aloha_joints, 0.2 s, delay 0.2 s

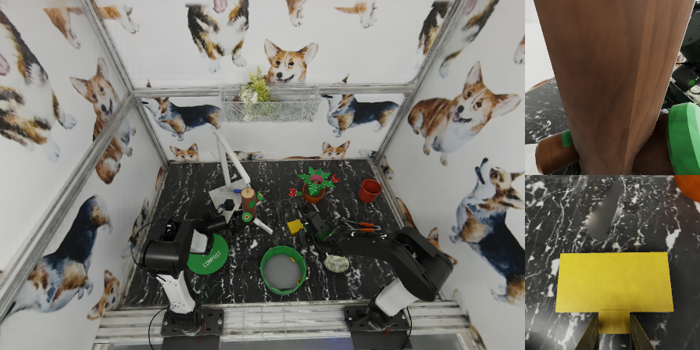R joints 38 92 39 -2 13 18, 305 -107 29, 57 17 -80, 29 -96 0, 26. L joints -6 104 29 65 63 8, 337 120 134, 36 -93 -7, -93 -36 0, 50. Camera -129 70 893, 66 -1 -75, -2 -100 -1
[-0.103, 1.809, 0.503, 1.134, 1.098, 0.145, 0.53, 0.669, 1.608, 0.684, -0.042, 0.231, 0.322, 0.27]

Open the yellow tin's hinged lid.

[-0.103, 1.809, 0.503, 1.134, 1.098, 0.145, 0.42, 0.650, 1.629, 0.816, -0.324, 0.174, 0.324, 0.24]
